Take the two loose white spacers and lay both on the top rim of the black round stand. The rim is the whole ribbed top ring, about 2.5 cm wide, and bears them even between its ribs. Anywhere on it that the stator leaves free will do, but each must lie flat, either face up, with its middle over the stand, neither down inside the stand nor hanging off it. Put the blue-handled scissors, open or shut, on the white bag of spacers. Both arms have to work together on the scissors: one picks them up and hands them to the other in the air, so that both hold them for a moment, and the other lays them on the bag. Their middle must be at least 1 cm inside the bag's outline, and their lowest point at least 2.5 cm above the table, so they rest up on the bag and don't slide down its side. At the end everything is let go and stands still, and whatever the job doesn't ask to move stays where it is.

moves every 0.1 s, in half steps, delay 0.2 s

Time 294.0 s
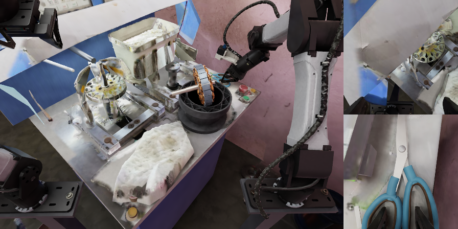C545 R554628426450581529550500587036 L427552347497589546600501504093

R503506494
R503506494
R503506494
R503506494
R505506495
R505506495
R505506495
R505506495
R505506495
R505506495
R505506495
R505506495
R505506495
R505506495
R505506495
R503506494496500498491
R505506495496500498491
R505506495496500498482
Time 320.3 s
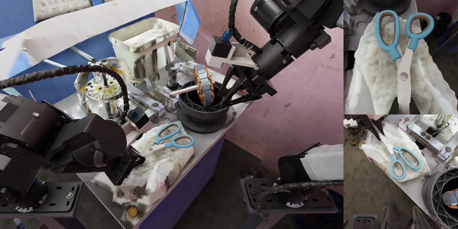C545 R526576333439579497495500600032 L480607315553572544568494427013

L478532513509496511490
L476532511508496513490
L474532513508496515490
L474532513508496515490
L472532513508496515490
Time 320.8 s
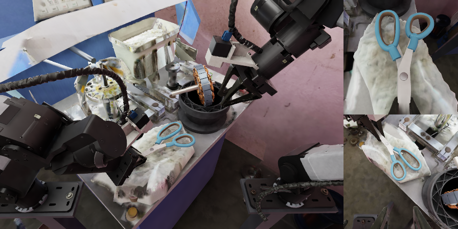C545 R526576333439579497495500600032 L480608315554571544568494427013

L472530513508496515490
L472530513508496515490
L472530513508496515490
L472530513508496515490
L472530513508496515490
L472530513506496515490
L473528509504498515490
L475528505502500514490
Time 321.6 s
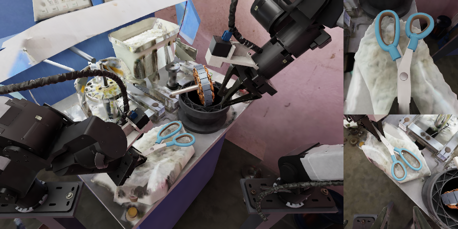C545 R526575333439579497495500600032 L481608316554570546568495427013

L475528505502500514490
L475526505502500514490
L475526503502500516490
L475526503500500516490
L475526503500500516490
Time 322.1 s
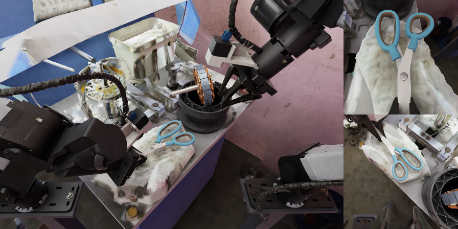C545 R526575333439579497495500600032 L481608316554570547569495428013

L475526503500500516522
L475526503500500516522
L476526501500500516517
L478526495496504516500
L479526493496504516500
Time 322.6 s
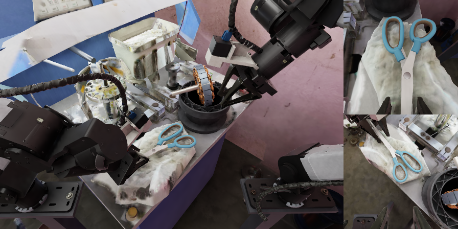C545 R526575333439579497495500600032 L480608317553569549570497429033

L479526493496504514500
L478526495496504514500
L478526495496504514500
L478526495496504516500
L479526493496504514500
L479526493496504514500
L478526495496504516500
L478526495496504516500
L479526493496504514500
L479526493496504514500
L479526493496504514500
L478526495496504516500
L478526495496504516500
L479526493496504514500
L479526493496504514500
L478526495496504514500
L478526495496504516500
L479524493496504516500
L478524495496504516500
L481524494496504514500
L481524494496504514500
L481524494496504514500
L480524496496504514500
L478524495496504516500
L479524493496504516500
L479524493496504516500
R509502511 L479512493496504514500
R515504522500502498500 L479500491496504514500
R531510542500504496500 L475476489496504514500
R539516555499504496500 L475454487496504514500
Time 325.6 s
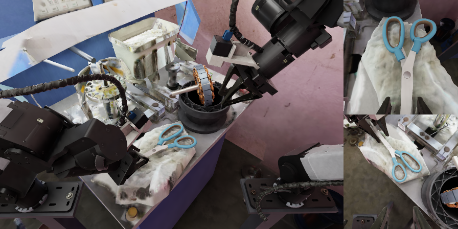C545 R528575335439579499497499600032 L480608317553569549570497429033

R546522564499502496500 L473442489497504510500
R546522564499500496500 L479430491496506503500
R543520560499498496500 L478432495496506500500
R539522561499498496496 L476436497496510501500
R536526565499498496500 L474438497498514502500
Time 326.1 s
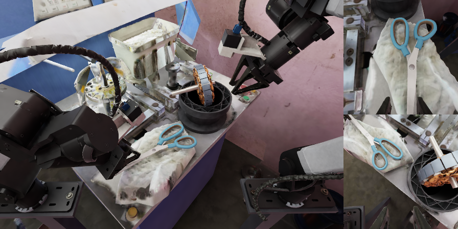C545 R538579349442581504506500600032 L475599317550572548569501427033

R536530567499500494500 L472438501498516502500
R524524547 L480452500498514502500
R524524553501500494500 L482454500498514502500
R527528562501500492500 L482454498498514502500
R535536577499504490500 L482444498498516500500
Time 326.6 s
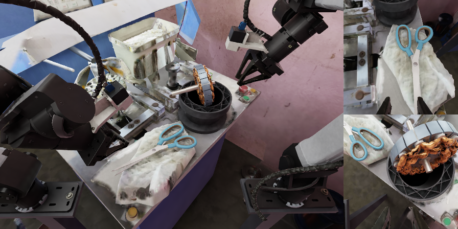C545 R544582361443582504508500600029 L470591317552573545565500424033

R527534556497502492500 L488450497498514498500
R525534556497504492500 L493458495499512496500
R527534562499504490500 L493466495498512498500
R531542576497506490500 L493464495499510496500
R525538558497504492500 L499464496499510494500
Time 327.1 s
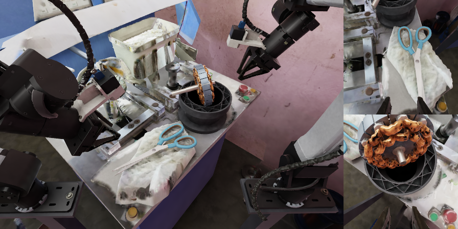C545 R548586374446584506512500599029 L466586318553574542561501421033

R521542555497504492500 L503468494499508494500
R519546559497506490500 L504472497499506494500
R521554575497508490500 L507474495499506494500
R519548557495508491500 L508472497499504492500
R514556552495510491500 L508472497499504492500
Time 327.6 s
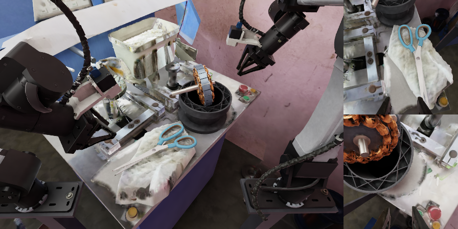C545 R552592387449585508514499599029 L465585318553574541560502420033

R508560551495512489500 L508472497499504492500
R502572565495512489500 L508472497499504492500
R502562549495510491500 L508472497499504492500
R494566548495510491500 L508472497499504492500
R488566545497510490500 L508478497499502492500
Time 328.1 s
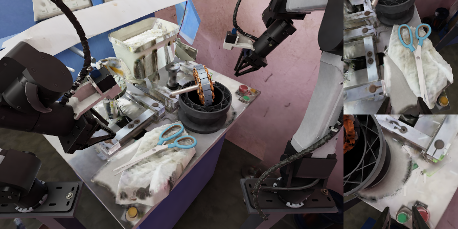C545 R554602398452587510520500598029 L465584318553574541559502419033

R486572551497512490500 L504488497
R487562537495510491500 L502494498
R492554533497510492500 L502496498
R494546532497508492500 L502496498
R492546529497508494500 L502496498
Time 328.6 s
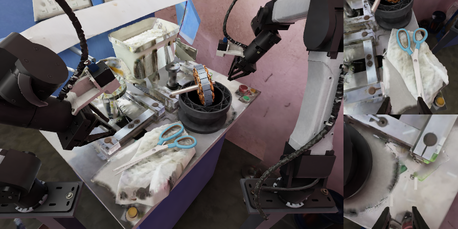C545 R552611405455589512525500597029 L466582318555573540559500419033

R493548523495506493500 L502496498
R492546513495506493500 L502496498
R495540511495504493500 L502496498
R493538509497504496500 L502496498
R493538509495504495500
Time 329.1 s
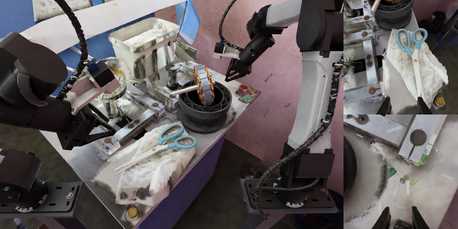C545 R552615410457589514527498596029 L465582318555573540559500419033

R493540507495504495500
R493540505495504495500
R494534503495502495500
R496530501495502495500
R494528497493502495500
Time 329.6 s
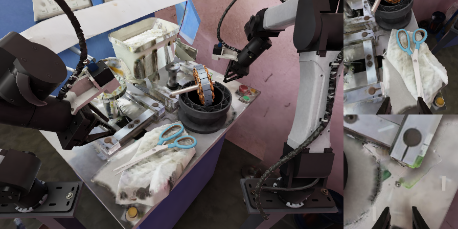C545 R551618412458589515529498596029 L466581318556573540559500419033

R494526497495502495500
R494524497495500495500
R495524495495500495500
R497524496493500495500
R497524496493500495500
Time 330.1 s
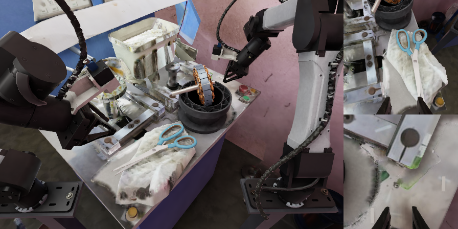C545 R551618412458589515529497596029 L466581318556573540559500419033

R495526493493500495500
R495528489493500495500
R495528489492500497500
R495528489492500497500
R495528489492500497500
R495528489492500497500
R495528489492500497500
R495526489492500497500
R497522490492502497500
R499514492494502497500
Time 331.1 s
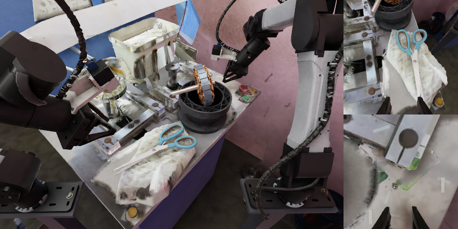C545 R551619413458590514529498596029 L466581318556573540559500419033

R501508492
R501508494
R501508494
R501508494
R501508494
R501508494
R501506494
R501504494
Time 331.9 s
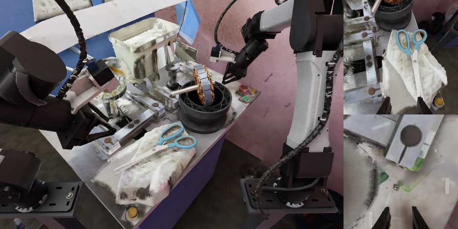C545 R551621412459590514529499596029 L466581318556573540559500419033

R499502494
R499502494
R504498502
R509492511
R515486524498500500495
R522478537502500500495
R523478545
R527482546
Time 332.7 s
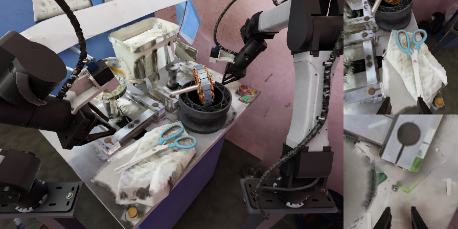C545 R551621415459591512529500596024 L466581318556573540559500419033

R522490547
R515494542
R511494528
R505496521498500500500
R504496517
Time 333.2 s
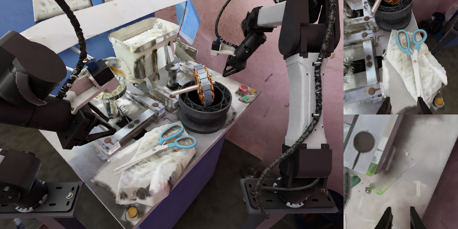C545 R553620425460591514530499595024 L466581318556573540559500419033

R502496520
R504496519
R504494513
R503496510
R501498512
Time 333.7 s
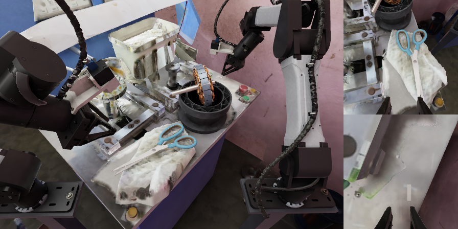C545 R553621428460591513530500595024 L466581318556573540559500419033

R498500516
R498500514
R497496508
R498492504
R498490504
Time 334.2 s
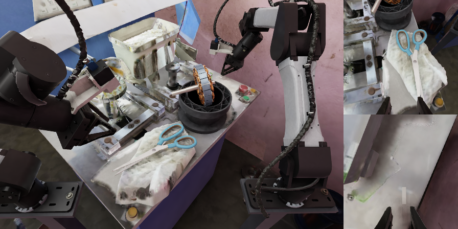C545 R553623430460591513531500595024 L466581318556573540559500419033

R499490506
R499490506
R500490504
R500490504
R500492502
R500492502
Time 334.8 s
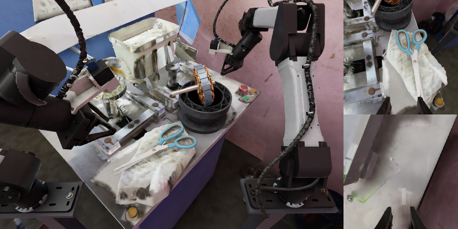C545 R553623430460591513531500595024 L466581318556573540559500419033

R500492504
R500492504
R500492504
R500492504
R500492504
R500492502
R500496500
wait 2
R496504501
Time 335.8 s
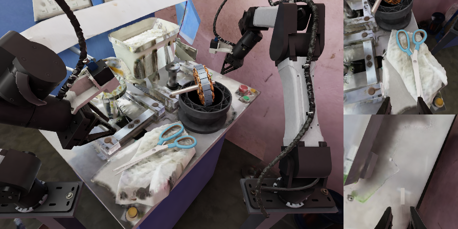C545 R553622431460591513531500595024 L466581318556573540559500419033

R489512505
R487520506
R487524508
R493518509
R497514510
R499514508
R499516506
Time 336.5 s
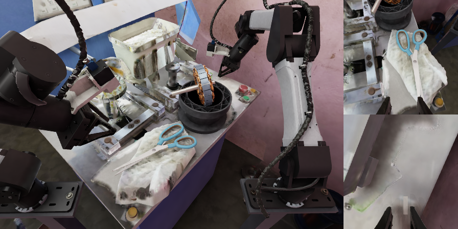C545 R550625431460591512530501595024 L466581318556573540559500419033

R500520502
R498524500
R498528498
R500528498
R500522498
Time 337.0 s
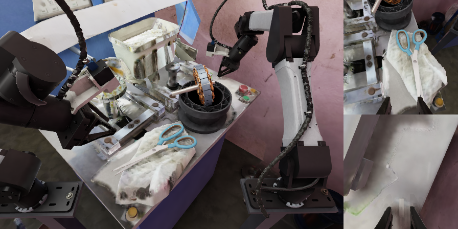C545 R550626432460591513531499595024 L466581318556573540559500419033

R500516498
R500512498
R500512496
R500512496
R500512496
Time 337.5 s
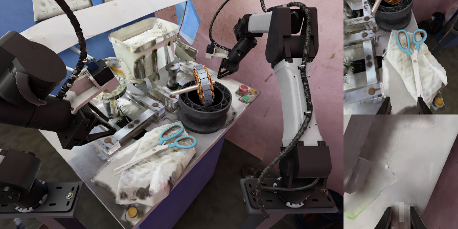C545 R550628432460591513531500595024 L466581318556573540559500419033

R500512496
R500512496
R500512496498500500495
R501512494498500500495
R503512494498500500494
R502510496500500500494
R502512496500500500494
R502512496500500498494
R505512495498500498495
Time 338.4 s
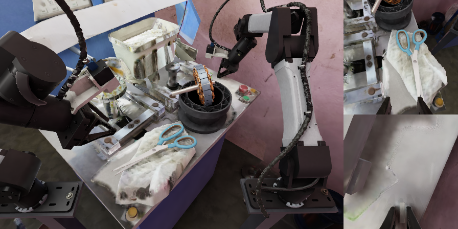C545 R550628432459590513531500595014 L466581318556573540559500419033

R505512495498502498495
R506512497498502498495
R506512497499502496495
R506512497
R506512497
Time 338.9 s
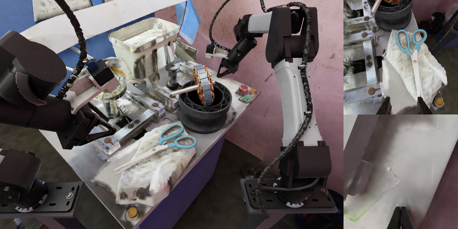C545 R549628432458590513531501595004 L466581318556573540559500419033

R506512497
R508512497500500496507
R506512497
R506512497
R506512497
R506512497
R506512497
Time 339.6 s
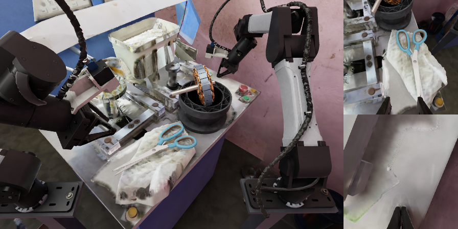C545 R549628432458590513531500595005 L466581318556573540559500419033

R506512497
R506512497
R506498499
R508486499
R508476501
R507466505
R505458505
R503456504
R504458499
R504456497
R509448491498502502500
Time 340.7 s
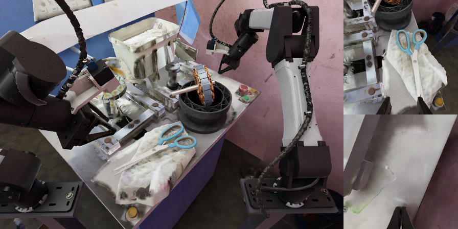C545 R550623433460591514531499595005 L466581318556573540559500419033

R516442486498504502500
R522422468500512502500
R526400457502518502500
R517374430504526502500
R504358420508532503500
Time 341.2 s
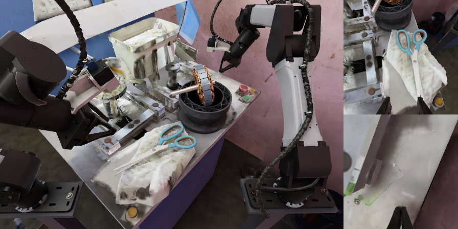C545 R551619427461592509534505594005 L466581318556573540559500419033

R490374418510530503500
R482396431509530505500
R471420440507526505500
R477444459505520505500
R477442459506520503500
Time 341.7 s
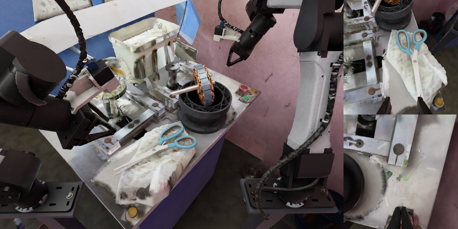C545 R550601409463592515549506587005 L466581318556573540559500419033

R478436453508522503500
R473428438508524503500
R479432455510518503500
R479444457509518505500
R479464457505518505500
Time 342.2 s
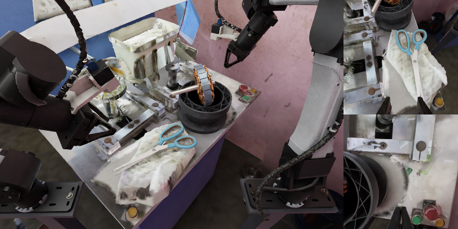C545 R545593398465592518558507581005 L466581318556573540559500419033

R478474449503518504500
R482468470508514503500
R486472484512512503500
R489482493512510503500
R487492490510508503500
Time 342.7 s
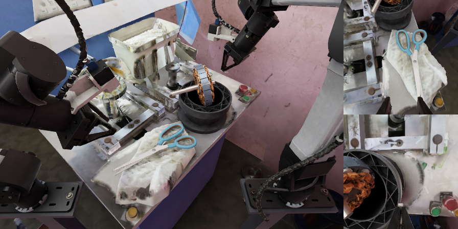C545 R541592389466592519565509576005 L466581318556573540559500419033

R487488492510506503500
R490480501514504504500
R494478503513504506500
R494480503513504506500
R492482501514502504500
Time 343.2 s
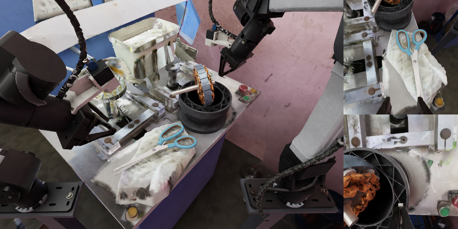C545 R539595386467593519567509573005 L466581318556573540559500419033

R490484499514502504500
R492480501514500504500
R495474505513502506500
R497470510513502506500
R497470510512500503500
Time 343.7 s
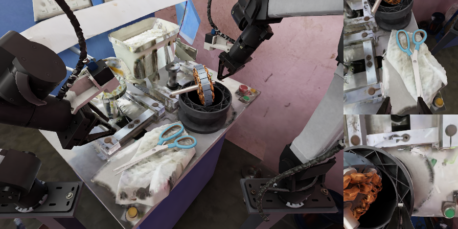C545 R538598384467592519568509573005 L466581318556573540559500419033

R497470508512500503500
R497470508512500503500
R497470508512500503500
R497470508512500503500
R497470508512500503500
R497470508511500505500
R497470508511500505500
R497474508509500505500
R497478506508498503500
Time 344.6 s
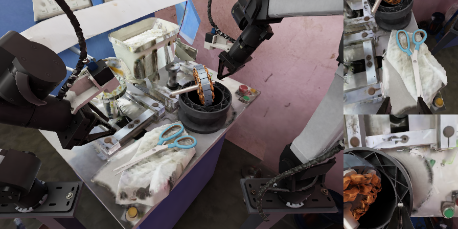C545 R538597385467592521569508572005 L466581318556573540559500419033

R497480506508498503500
R497480506508500503500
R497480506508500503500
R497478506508498503500
R497480506508498503500
R497480506508498503500
R497480506508498503500
R497480506508498503500
R497480506508498503500
R497480506508500503500
R497482506506500503500
R497488506
R497494506
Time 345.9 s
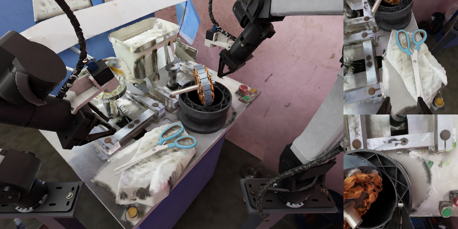C545 R538595385467591523569507572005 L466581318556573540559500419033

R497494506
R499506506504500502500
R499518506
R500530504503500504500
R502534500
R502528502
